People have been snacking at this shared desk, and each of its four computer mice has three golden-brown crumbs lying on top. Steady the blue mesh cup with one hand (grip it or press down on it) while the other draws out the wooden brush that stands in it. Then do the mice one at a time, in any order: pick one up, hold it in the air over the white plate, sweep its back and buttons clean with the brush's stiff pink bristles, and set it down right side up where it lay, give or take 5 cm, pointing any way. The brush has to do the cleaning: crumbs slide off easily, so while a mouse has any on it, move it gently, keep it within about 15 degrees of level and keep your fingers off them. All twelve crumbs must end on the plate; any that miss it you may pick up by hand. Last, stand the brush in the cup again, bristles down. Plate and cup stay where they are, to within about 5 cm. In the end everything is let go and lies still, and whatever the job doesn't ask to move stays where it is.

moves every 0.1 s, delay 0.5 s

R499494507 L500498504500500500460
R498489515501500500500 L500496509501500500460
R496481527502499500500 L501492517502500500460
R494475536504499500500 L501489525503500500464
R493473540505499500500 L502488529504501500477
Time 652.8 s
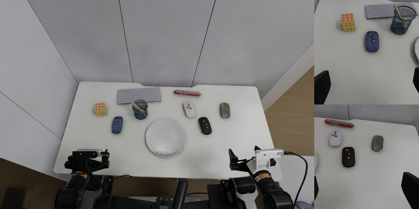C560 R587689304494552585599496510100 L435695303502560580600497500093

R493475542505499500500 L502488532504501500492
R493477543505499500500 L502488534504501500500
R493479544504499500500 L502489535504500500500
R488481543504497500500 L502490537505500500500
R483484542505495500500 L501491539505500500500
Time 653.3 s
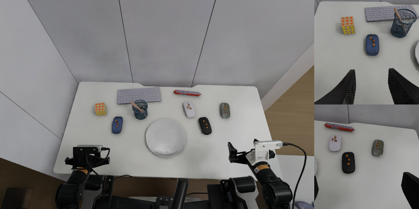C560 R586684313493551586599496510100 L435693308502559580600497499031

R481486538505494501500 L502492536505501499500
R479489537505494500500 L502494535504500499500
R477491538504493500500 L501496535504500499500
R473492539504492501500 L501496536504499499500
R481493528504494500500 L501496526504500499500
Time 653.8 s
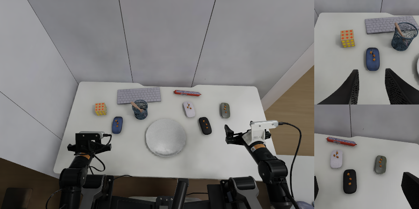C560 R582678329489548587599496515100 L435690322502557582600499499030

R478494527504494501500 L501497526505500499500
R474497529504493501500 L500498528505500500500
R468498534504492501500 L500500533505500499500
R477497525503495501500 L500500525504499499500
R476499524503495501500 L499501525504499499500
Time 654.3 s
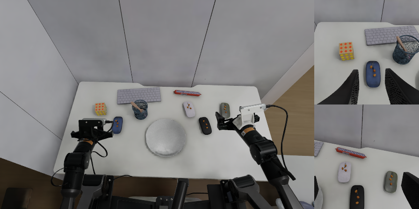C560 R573676344481545587597496524100 L436689335502554584600498499030

R472503525503494501500 L498504528504499499500
R466503529504492502500 L498506532504499500500
R475501522504494501500 L499503524504500500500
R474503520504494501500 L499504524504499499500
R470505521504494502500 L498507526504499499500
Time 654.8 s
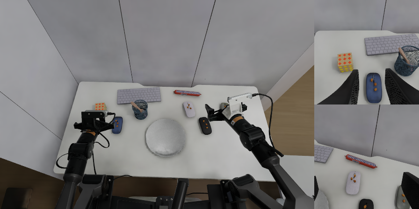C560 R565678354474545585595497531100 L436690344502551586600497499030

R464509524504493502500 L497508530505499499500
R473505518503495502500 L497505523504499499500
R472506517503495502500 L499507522504499498500
R469509517503494502500 L501508523505500496500
R463513519504494503500 L502511527505500495500
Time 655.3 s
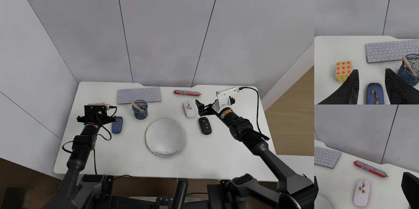C560 R554682363466543584592497539100 L436693354502548588600498499030

R473508514503495503500 L502507520504500496500
R472509512503495502500 L506509518504502495500
R469512513503495503500 L509512519504503493500
R462517514504494502500 L513516522504504491500
R473511510503496502500 L510511515503503493500
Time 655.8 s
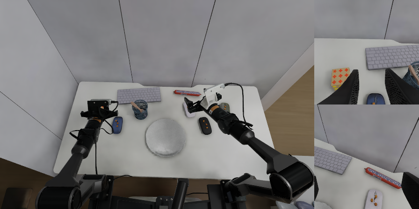C560 R541688370459541581589498546100 L436699364502547588600495500030

R473512508503496502500 L511511512502504492500
R470515508503496502500 L513512511502505491500
R464520508504495503500 L517516512501506490500
R474514506503496502500 L513510508501504493500
R475515505503496502500 L513509506501504492500
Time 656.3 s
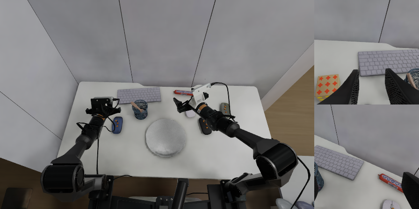C560 R530696374452539579585499552100 L439705371509544589599487497030

R472517504503496503500 L514510506501505491500
R465522503503495503500 L517513506500506490500
R474516502503496503500 L513509504500504492500
R476517500503497503500 L513508503500504492500
R474519499503497503500 L514509503500504491500
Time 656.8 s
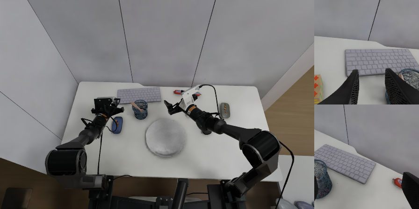C560 R518705376447536576582500557100 L444712374518543588597476492030

R469525497503496503500 L517512502499505490500
R477518498503497502500 L513508501500504492500
R478519497503497502500 L512507500499504492500
R477521495504496502500 L514508499499505491500
R473527493504496502500 L516511499498505489500
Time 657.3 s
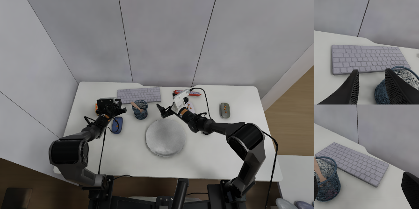C560 R508713376442534574579501562100 L449716375527543586593467487030

R480519494503497502500 L512507499499504492500
R482518493503497502500 L510506499499503492500
R484516494503497502500 L510505498499503493500
R483517493503497502500 L510505498499503493500
R485516493503498501500 L509504498499503493500
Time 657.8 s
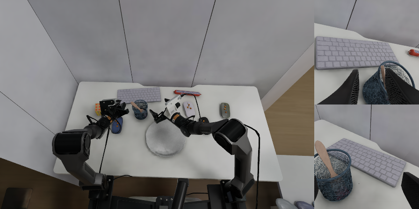C560 R498726373437532570575502566100 L455721375538542583588455483030

R487512494503498502500 L508504498499503494500
R491507497503499501500 L506503499499502495500
R493505498503499501500 L505501499500502496500
R493504498 L504500499500501497500
R494505498 L504500500500501497500
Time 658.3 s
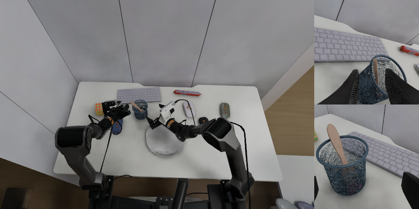C560 R492734370434531568572502569100 L458724374543541580584449481030

R494505497 L504501500500501497500
R494504497502499501500 L504501499500501496500
R494504498 L504500499500501496500
R495502499 L504499499500501497500
R497500500 L502499500
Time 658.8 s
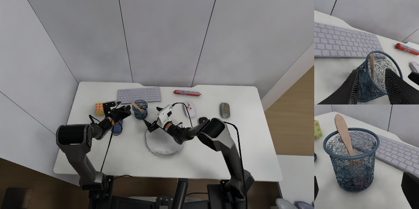C560 R490738368433530568571501570100 L460725373546541579581445481030

R497498500 L502499500
R498498501
R498498501
R498498501
R498498500
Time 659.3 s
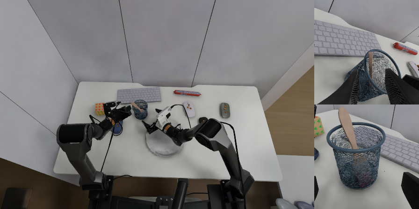C560 R489740367432530567571501571100 L461726373548541578580443481030

hold
hold
hold
hold
hold
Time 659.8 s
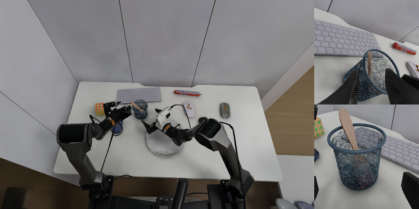C560 R488740367432528568571501571100 L461725373548540578579442481030

R496502504 L501501503
R492505508 L502503506
R483509516 L505505514501500500500
R477515522 L507505521502500499500
R474518525499500499500 L511505524
R474518526 L512505524
R480515521 L510504519
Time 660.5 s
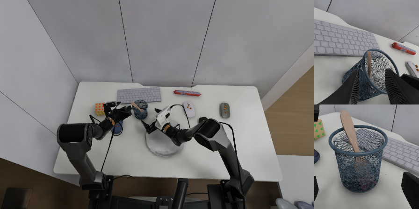C560 R487739368432527568571500571100 L461726373548540578579442481030

R486511517 L507502515
R494508510498500498487 L504501509501500501491
R499506506498500498487 L502500506501500501491
R502505503499500498493 L501500503
R504504503 L501499502
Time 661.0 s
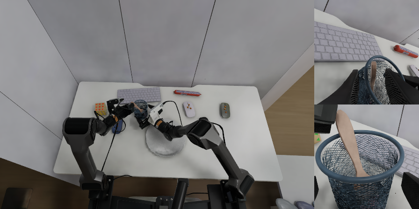C560 R476744378431525568570501571100 L465730381549539578578441480030

R504504503 L501499502
R504503503 L501499502
R503503502499500499484 L500499502500499501491
R502502501499500499484 L500500502500499501491
R501501500499500500492 L499500501500499501495
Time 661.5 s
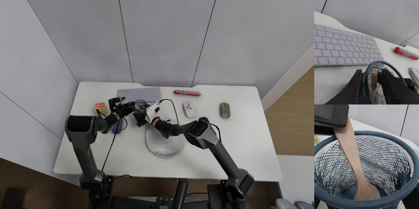C560 R473746380431526568570501571087 L465730382550539578578441480022

R500501500499500500492
R500501500499500500492
hold
L500500500500500500487
L500499500500500500487
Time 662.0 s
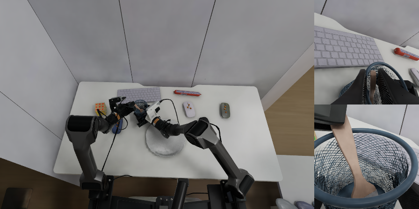C560 R474746380432527568571501571080 L466730383549538578578441480013

L499501500499500500495
L498501500499500499495
L498501500499500499495
L497491498500498500495
L495482497501497500495
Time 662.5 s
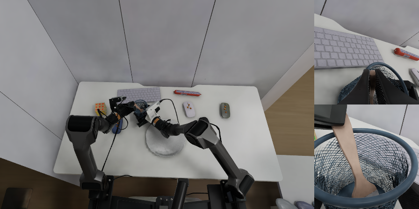C560 R474746380431527568570501571080 L466730383549538578579442479005

L491470494502495499495
L488462493503493498495
L487461492503492498495
L486460493503491498495
L485459492503491498495
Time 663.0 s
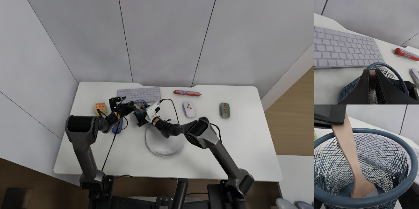C560 R474746380431527568570501571080 L465727383547539579579443480005

L486461492502491498495
L486466486502496499495
L486471480501501500495
L489484476500508501495
L493495474499513503495
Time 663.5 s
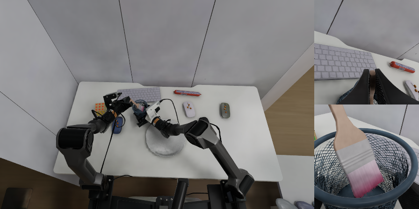C560 R474746381431527568570501571080 L460712381540534585581443485005

R500500499500500500517 L497502472499517503495
R500500499500500500517 L500501471500519503495
R507496493501500500511 L506500468501521503495
R514490488 L510500466501523503495
R523483483502501501500 L518500468500521502495
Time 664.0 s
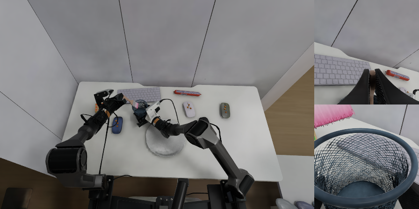C560 R474746381431527568570501571080 L454701375540533585581444484005

R528475482503501503500 L525500472500519502495
R532471482504502503500 L528499475500517501495
R521475489504502504500 L521499482500512500495
R525479498503504503500 L526500485500510500495
R531482505502506502500 L532500486499509500495
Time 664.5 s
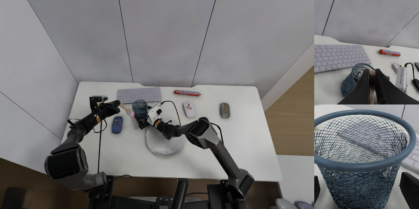C560 R479750376433533566570501571096 L453702365558536573578449463005

R540483507501507501500 L538501486499510500495
R531484507502506501500 L527502490499507500495
R530485507502506501483 L526502491499505500495
R534485507501507501483 L529501492500505500495
R540486507501508500491 L534501491500506500495
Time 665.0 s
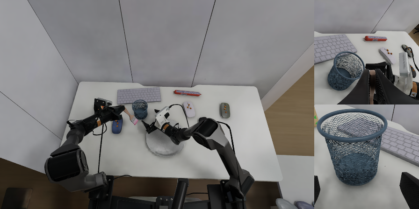C560 R493745370436535568573501569096 L464701358570537562571451449005

R531487507501506501500 L526501492500505500495
R531487505501506501500 L526501492500505500495
R534487503501507500500 L528501492500505500495
R540488501500508499500 L533501491500506500495
R531488502501506500500 L525501493500505500495
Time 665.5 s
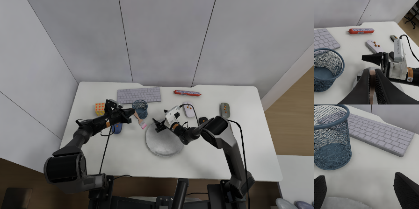C560 R506744370442540571578501562080 L475702355574538555567452443005

R532490500501506500500 L526501494500505501495
R535491497500507500500 L529502494500505501495
R540491495500508499500 L534502494500506501495
R530490498501506500500 L525502496499505500495
R530490497501507500500 L526501496499505500495
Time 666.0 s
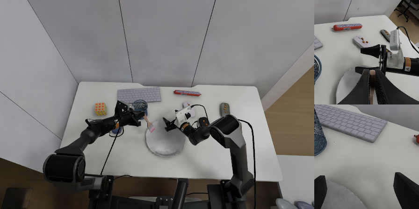C560 R521743370451544575584501555080 L486702351578539549562453438005

R533490494501507500500 L529501495499506501495
R539491491500508500500 L534501494500506501495
R530491494501507500500 L526501496499505500495
R529491492501507500500 L520502497499503500495
R531492489501507500500 L518502497499503500495
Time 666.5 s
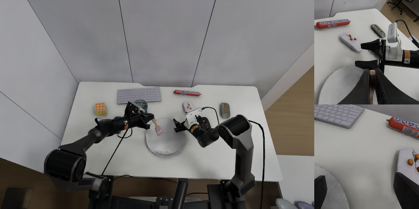C560 R535743367459550576588501547080 L497703348581541542558454433005

R537493486500508500500 L519501497500503500495
R529492491501507500500 L514501498
R527492489501507500500 L508500499
R528493485500507500500 L504501500
R532495482500508499500 L503501501
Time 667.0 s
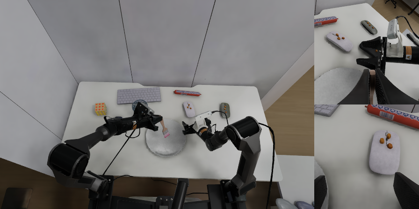C560 R549743361467555577592501539080 L507703345583542537554455429005

R526494486501507500500 L503501501
R521493490502506500500 L503500500
R518493492502505500500 L502500500
R516493494502504500500
R513493495503503500500
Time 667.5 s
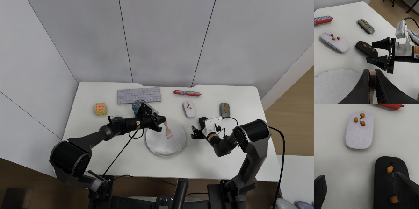C560 R562744352477561576596501528080 L510704345584542535553455428005

R510493497503503500500
R507493498503502500500
R504492500504501500500
R503495503504501500500
R502498506504501500500
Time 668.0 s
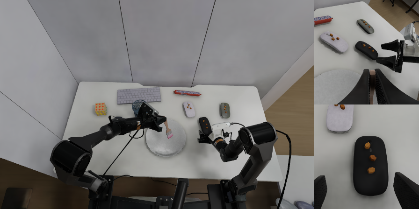C560 R571745346484564575598501521080 L510704345584542535553455428005

R502500508504501500500
R502501507503500500500
R501498507503500500500
R499496507504500501500
R498495507504499501500
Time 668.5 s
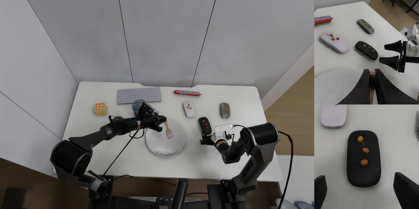C560 R573745345485564575598501519080 L510704345584542535553455428005

R498495507504499501500
R497495507504499500500
R497496506503499500500
R499497503
hold
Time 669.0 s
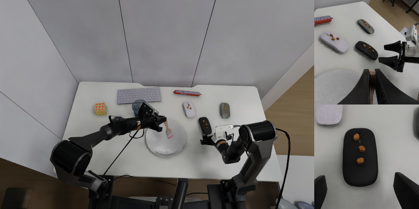C560 R574746345486564575598501518080 L510704345584542535553455428005

hold
hold
R498504505
R497509510
R496519519
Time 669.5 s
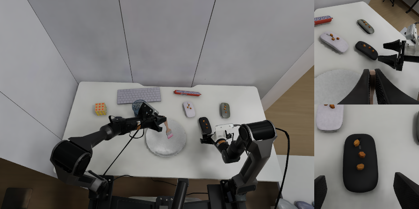C560 R573745347485562577598501518080 L510704345584542535553455428005

R495526524501500500500
R496523520
R497517513
R498509506501500500491
R499504502500500500491
R500501501500500500495
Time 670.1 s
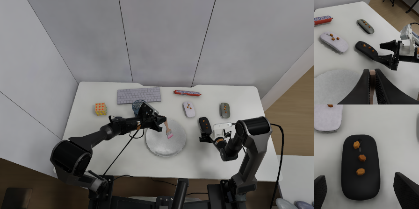C560 R572752353485562577598501518080 L510704345584542535553455428005

hold
hold
hold
R500501500500500500490
R500501499500500500490
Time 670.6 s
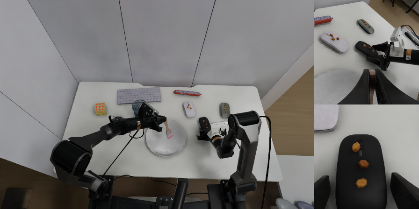C560 R571755355485561578598501518071 L510704345584542535553455428005

R500501499500500500495
hold
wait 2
R500500500500500500460
R500500500500500500460
R501500500500500500460
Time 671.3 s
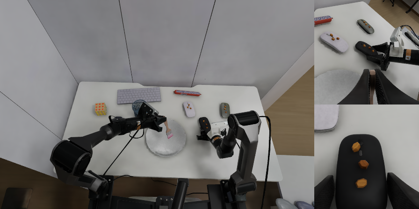C560 R571755355485561578598501518061 L510704345584542535553455428005

R500500499500500500460
R500500499500500500460
R500495500
R500490500
R498478499500499500490
